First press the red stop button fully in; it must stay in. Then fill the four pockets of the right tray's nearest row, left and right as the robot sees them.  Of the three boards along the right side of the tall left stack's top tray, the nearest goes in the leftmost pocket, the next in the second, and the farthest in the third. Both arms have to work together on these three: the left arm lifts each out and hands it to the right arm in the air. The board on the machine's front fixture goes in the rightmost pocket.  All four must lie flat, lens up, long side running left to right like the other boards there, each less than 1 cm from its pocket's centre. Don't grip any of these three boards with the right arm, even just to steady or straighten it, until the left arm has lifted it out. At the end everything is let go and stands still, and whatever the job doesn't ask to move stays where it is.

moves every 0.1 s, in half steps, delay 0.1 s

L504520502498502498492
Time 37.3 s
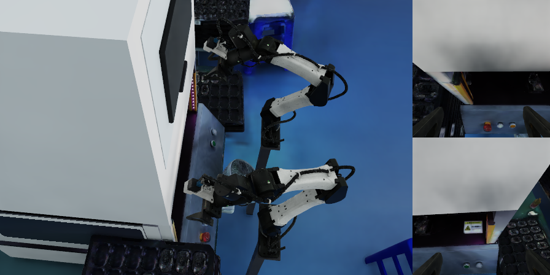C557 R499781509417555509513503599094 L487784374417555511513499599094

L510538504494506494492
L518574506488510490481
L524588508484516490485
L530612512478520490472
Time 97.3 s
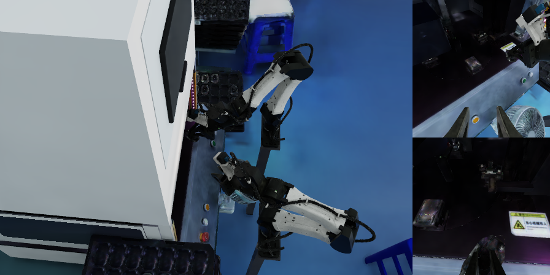C557 R485834477416555503506503600013 L508809413436548560568499573032

R595520625506492496500
R595532615506488494500
R595542605504484492500
R589556597502486490500
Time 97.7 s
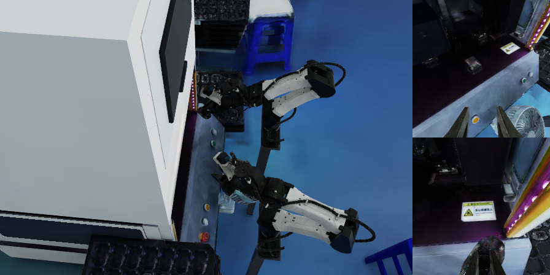C557 R499834506417553515519502598013 L508809413436548560568499573032

R584562586500488490500
R572564578498494492500
R562566582498502494500
R551564590500508498500
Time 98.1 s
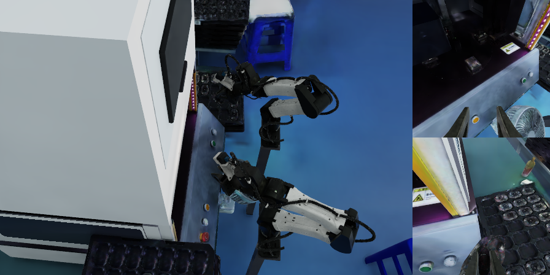C557 R512843526424560523531504595013 L508809413436548560568499573032

R541550606510514504500
R535538622518518506500
R529522642526520506500
R525518658530524506500
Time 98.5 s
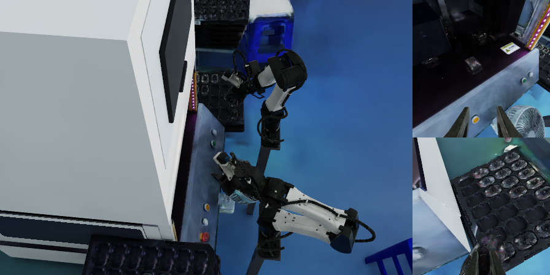C557 R524861544435570529550511586013 L508809413436548560568499573032

R529526660530528504500
R535540652530530506500
R541552650530534508500
R545558648532538508500
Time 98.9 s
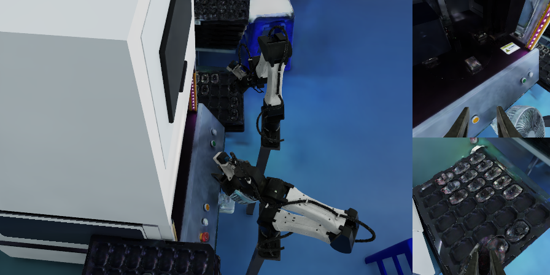C557 R531872566440568542564508576013 L508809413436548560568499573032

R543556648532540510500
R539542636532536508500
R537532622530534508500
R529514592526526506500
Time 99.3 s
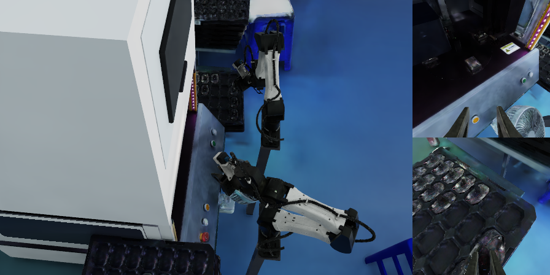C557 R536885584447564556576505565013 L508809413436548560568499573032

R524508566520522504500
R516496536514514502500
R510488520510508502500
R508486510508506500500
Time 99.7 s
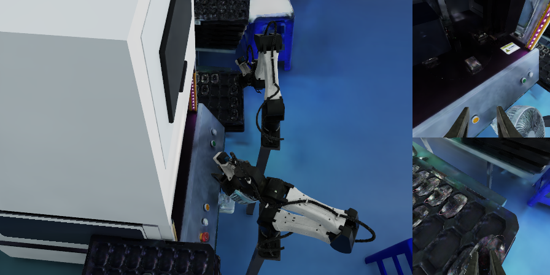C557 R539889593452558565582503558013 L508809413436548560568499573032

R506488506508504500500
R506488506508504500500
R504488504508502500500
R504492502
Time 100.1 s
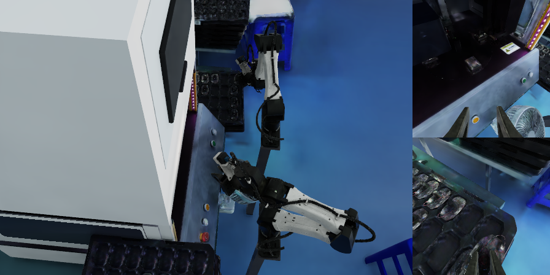C557 R539888594452557566582503557013 L508809413436548560568499573032

R504498496
R504502494
R502504490
R502506492
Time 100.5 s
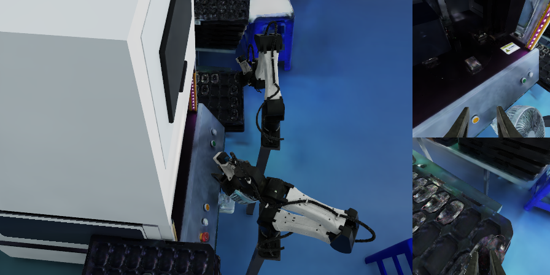C557 R540887595452555568582501557013 L508809413436548560568499573032

R500504494
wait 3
R490508516
R482512536
R472522554
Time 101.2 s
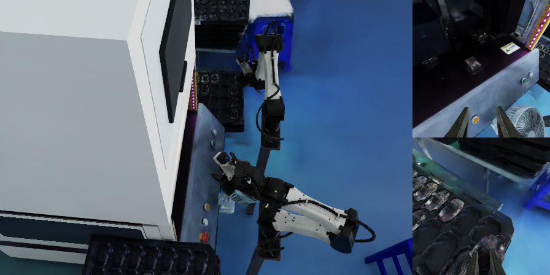C557 R540888595452555568583501556013 L508809413436548560568499573032

R466530560498496500500
R468544538494496500500
R474556514490496500500
R482560498488498500500
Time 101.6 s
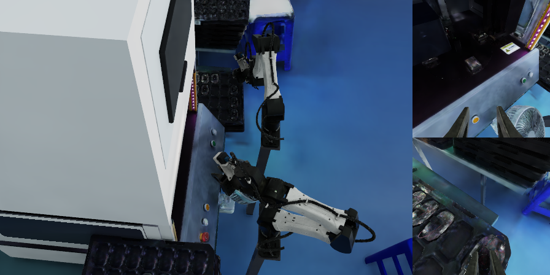C557 R537892605452553570582499557013 L508809413436548560568499573032

R486554496490498500500
R484532500
R484512504
R484512500
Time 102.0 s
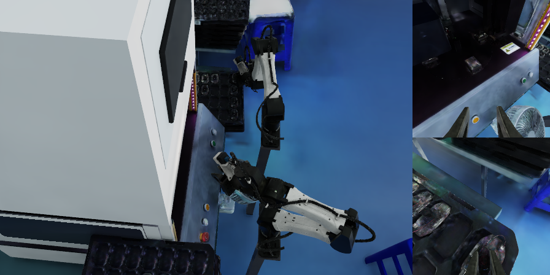C557 R537898604453554569583500556013 L508809413436548560568499573032

R484512498
R484512498
R484512498
R488510496
R494504498
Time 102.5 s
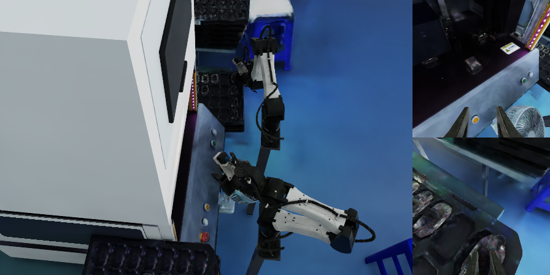C557 R535899604452555568582501557013 L508809413436548560568499573032

hold
hold
R500496504
R500496504
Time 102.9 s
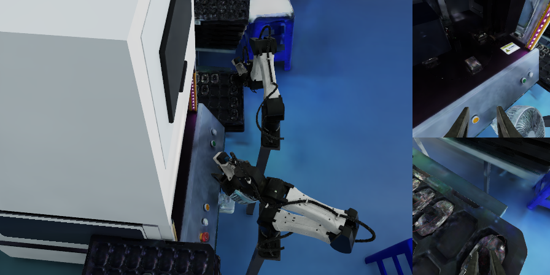C557 R535900604452557567582502557013 L508809413436548560568499573032

R500496504
R500496504
R500496502
R500496502
R500496502
hold
R496496502
R492496502
R494496502
R494496502
R498496504
R498496504
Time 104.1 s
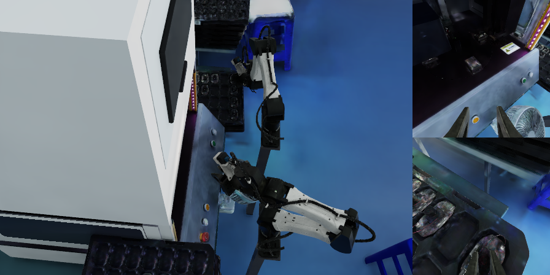C557 R535900604452557567582502557013 L508809413436548560568499573032

R498496504
R498496504
R498496502
R498496502
R498496502
R500496502
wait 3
R500498502502500500520
R500498502502500500520
R500498502502500500512
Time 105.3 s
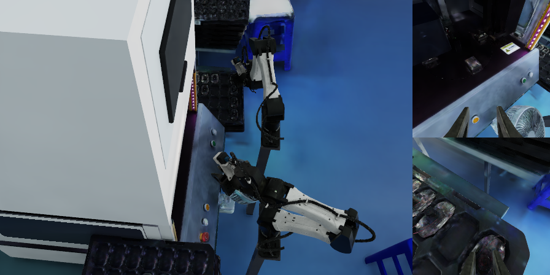C557 R535900604452557567582502557026 L508809413436548560568499573032

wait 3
R500478502
R500460500
R508444478498506498507
R514432456492512496507
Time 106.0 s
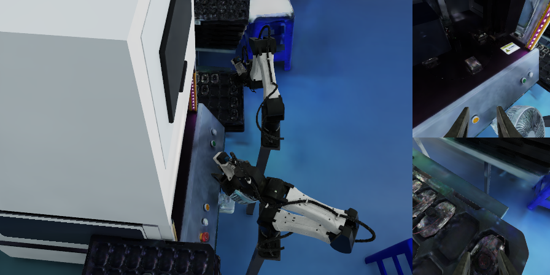C557 R535897603452557567582502557035 L508809413436548560568499573032

R524434420484520494517
R533442392478528492514
R541448368472536490522
R547448362470540488515
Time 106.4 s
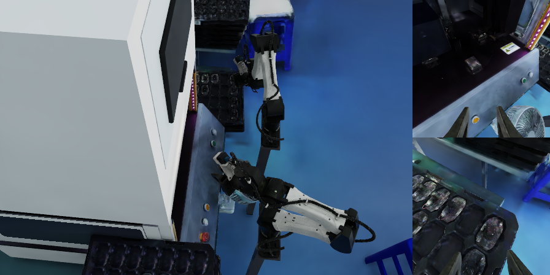C557 R538887590460562567587503550055 L508809413436548560568499573032

R553448364470542486522
R557452362470544486515
R557466370468542486517
R555482374466540486510
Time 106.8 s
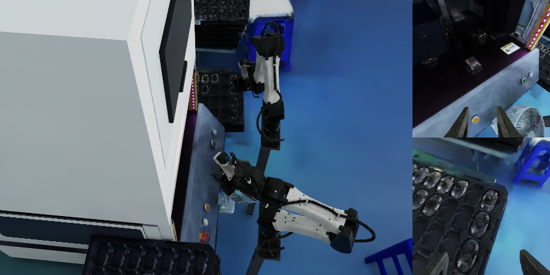C557 R542874571474570567594503534083 L508809413436548560568499573032

R551500398468534488509
R549514408468528488500
R542528428470520488500
R534532442476512488500
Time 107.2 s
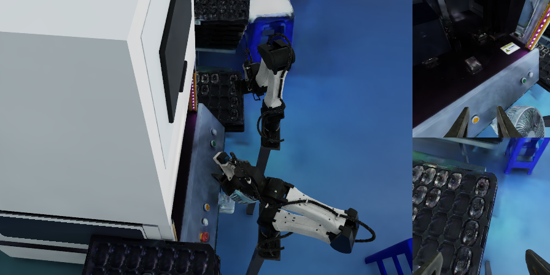C557 R546868560485575564598503520094 L508809413436548560568499573032

R526530456480508490500
R520526462484506492500
R518522468486504492500
R516520472488504494500
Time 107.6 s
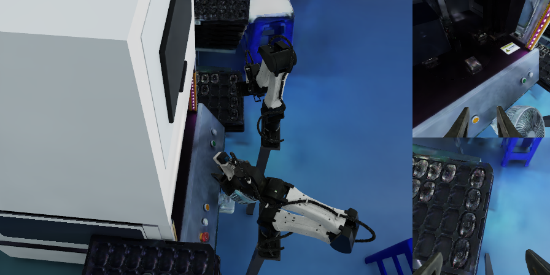C557 R548870558487578562598502517093 L508809413436548560568499573032

R514516476490502494500
R510510484494502496500
R504504492
hold
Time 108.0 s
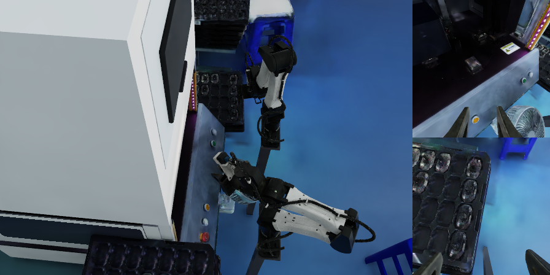C557 R549872554490581558599500516093 L508809413436548560568499573032

hold
R498496502
R500498502
hold
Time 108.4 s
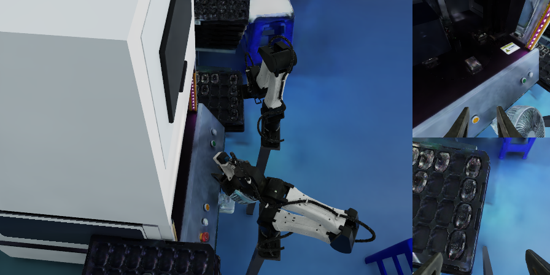C557 R549872554491581558599500516094 L508809413436548560568499573032

hold
hold
hold
hold
